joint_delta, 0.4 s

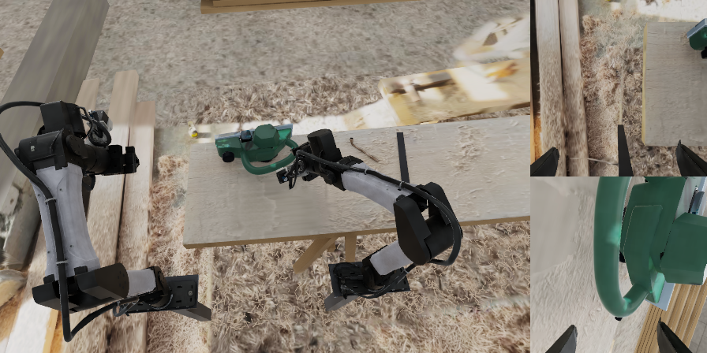R joints 25 86 50 -8 -4 -91, 367 -127 124, 62 38 -69, 62 31 72, 60. L joints 12 77 98 -84 7 10, 274 353 309, 46 -1 -89, 1 -100 2, 92. Camera -152 -4 932, 50 -2 -87, -7 -100 -2

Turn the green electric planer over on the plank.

R516526494533506473499
